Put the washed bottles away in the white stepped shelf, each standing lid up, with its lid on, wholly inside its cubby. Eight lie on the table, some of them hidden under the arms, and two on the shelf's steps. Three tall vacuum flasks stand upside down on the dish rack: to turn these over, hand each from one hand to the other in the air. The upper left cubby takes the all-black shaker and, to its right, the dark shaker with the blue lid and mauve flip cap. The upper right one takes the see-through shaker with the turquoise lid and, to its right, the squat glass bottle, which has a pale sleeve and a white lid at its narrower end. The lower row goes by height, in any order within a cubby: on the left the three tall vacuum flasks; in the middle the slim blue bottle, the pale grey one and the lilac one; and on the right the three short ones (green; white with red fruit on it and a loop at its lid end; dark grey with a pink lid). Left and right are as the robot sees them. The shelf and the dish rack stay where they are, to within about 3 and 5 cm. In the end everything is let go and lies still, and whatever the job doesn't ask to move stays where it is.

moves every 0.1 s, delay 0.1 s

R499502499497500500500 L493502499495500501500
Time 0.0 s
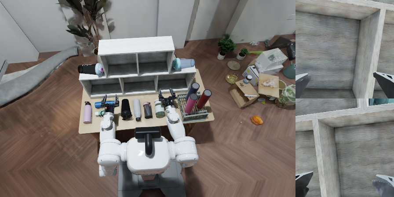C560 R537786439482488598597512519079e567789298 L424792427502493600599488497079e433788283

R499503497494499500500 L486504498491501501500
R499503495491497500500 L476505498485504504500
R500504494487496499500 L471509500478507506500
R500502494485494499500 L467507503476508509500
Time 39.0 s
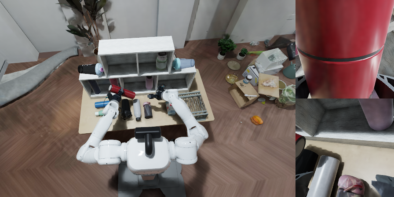C560 R510798426447576538584541535079e587764338 L440785435513534593565426518063e401771302

R523507506490495480500 L465497505504502522490e485485498
R524506505490497481500e506437535 L464499504503502522490
R527505505490499481500 L464499505503502523490
R530505504490500480500 L465500505503503522490
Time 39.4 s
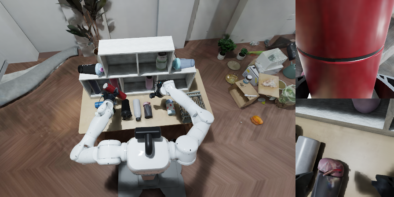C560 R518801427467592522591524535079e589741353 L426786436505534594586451514063e394764301

R529506501490501481500e483444525 L465501505503503522490
R536507497489504479500 L465504506502503522490
R544507494488508477500 L467505506501504522490
R544508489489511478500 L469505506501503519490
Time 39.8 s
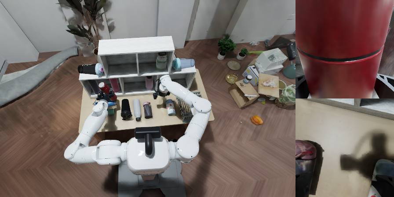C560 R533805423499600504597500524079e581723362 L410788438499533594598484507063e389757301

R545508487490513479500 L473505505501503516490
R536507488493511485500e488485505 L481504504501502512490
R527505491496509490500e493488503 L486502504501501509490
R516501496498505494500 L494499502501501504490
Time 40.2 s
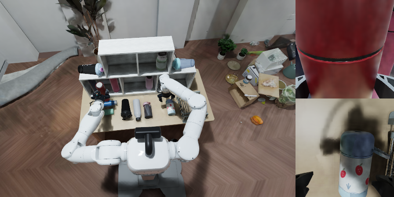C560 R545808419518598494598483511079e576717364 L403791439496533594600499504063e387754301

R507500500 L497497501
R502500500 L499496501
R503500500 L499497501
R502500500 L499497501
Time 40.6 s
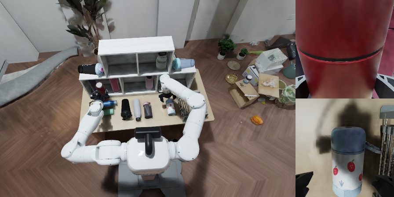C560 R546808419519598494598482510079e576716364 L403790439496533594600500504063e387754302

R502500500 L499497501
L499498501
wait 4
R502510499500500498500 L500500511
R504520499499500496500 L500501521
R507538496498500496500 L501502536
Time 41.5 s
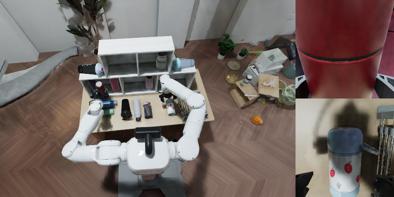C560 R548811419522597494597479510079e575719365 L403790443496532595600500504063e389756306

R510550495498500497500 L500503547
R510549492498501498500 L500504542
R507541492 L499506533
R505528495 L500511518
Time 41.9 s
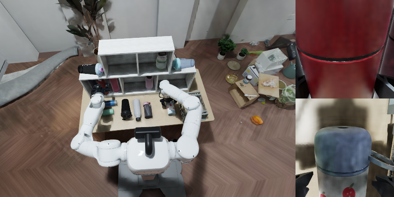C560 R552829418525597492597476510079e572728365 L402792459496532595600500504063e396761317

R503520496 L500512508
R500510499500500500460 L501509502499501500517
R498504499500500500460 L502504501499501500517
R498501500500499500460 L501501500500500500514
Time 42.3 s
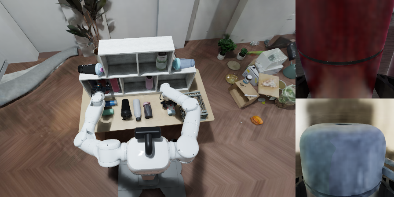C560 R553833417525596492596476510067e571732365 L402794462497532595600500504077e398762321

R498501500500499500460 L501504499
R498493501502500500460 L501503491
R498485501504500500490 L501500484
R500474507512501500490 L501494470
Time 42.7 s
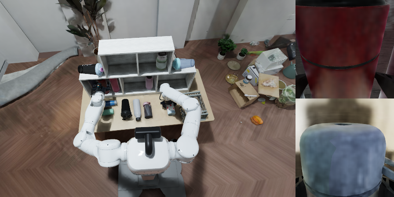C560 R553830417526597497596475508067e576728363 L402793457496532595600500504079e395760316

R501469513519502501490 L502490460498501500500
R501463519524502501490 L511494456489502498500
R501460523528503501490 L518499456481503495500e485486478
R502459525529502501490 L528501465479504494500e495495493
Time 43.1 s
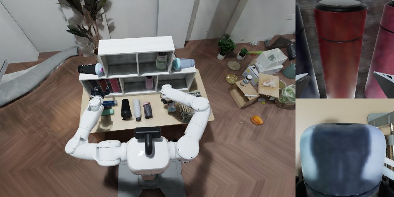C560 R554818425525593526597475496067e586722359 L405791442500546589600496502079e390757309

R503460525529502501490 L531507473477504494500
R505463525529503501490 L536510478477504494500
R506465524529503501490 L537509480478503494500
R509469523529503500490 L538511480479502495500
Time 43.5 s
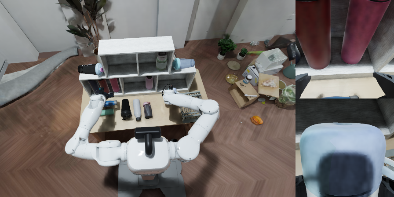C560 R556802436525574563597483482067e595719354 L419796431509573567599487501079e391757312

R510472522529503499490 L535512482481501496500e510499525
R513479520529502499490 L536515480482499496500e506493523
R515483519528502499490e504520495 L533517478483498499500
R521492515526502498490e501525497 L537520477485497499500
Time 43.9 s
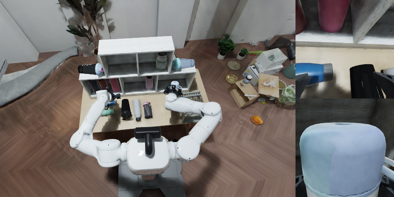C560 R561791447528539588596493473067e597723351 L434802423513588545598481508079e395758321

R523498514525502498490 L537521477486496500500
R521505508518502497490 L529517481490497501500e503492515
R514507505512501498490 L521512487494497501500e498487511
R506503503506500499490 L508506493497499502500
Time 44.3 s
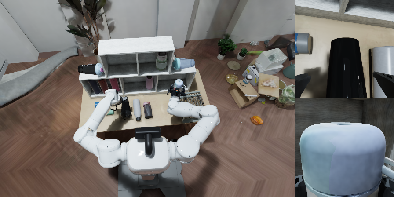C560 R569790451530512595595500470067e596730351 L445808416511594533597483517079e398758327

R501501501 L504503496
R498498501 L501501498
R498498501 L501502498
R499498501 L501502498
R499499501 L501502498
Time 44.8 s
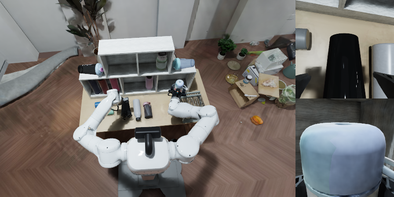C560 R569791451530511595595500469067e596732352 L446809415510594532597484517079e398756328

L501501499
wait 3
R503500509 L502505501
R505500518 L503510503
R512501532 L504519506
R515503542500502500490 L504525508500500501500e505499507
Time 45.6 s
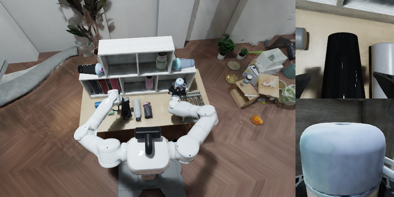C560 R570791459529511595596500471067e592733353 L447812417510594533597484516079e400757329

R519505545 L505533508e507500509
R518509545 L503535511
R516520535 L503533510
R513528526e467534506 L502530508
